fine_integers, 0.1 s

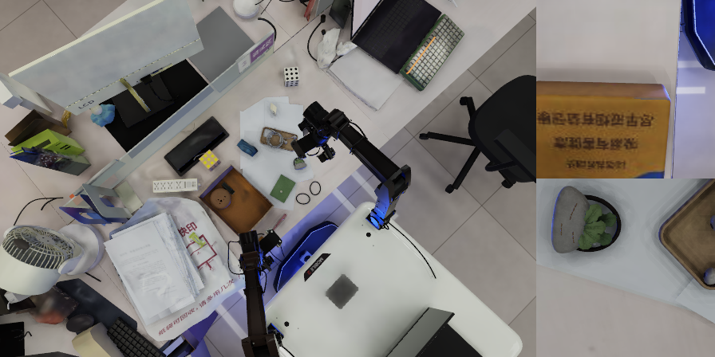R 374 -312 140, 5 16 -99, 97 -26 0, 87. L 257 106 32, 1 -11 -99, -99 12 -2, 71. Camera 307 0 1279, 9 -10 -99, -73 -69 0
37427,-31156,14047,-24087,-18430,-2079,8741,25738,10555,3177,20370,-23014,1345,7083

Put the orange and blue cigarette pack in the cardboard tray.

37414,-31163,14035,-24095,-18429,-2070,8780,25793,10615,2251,20527,-22992,1330,7080
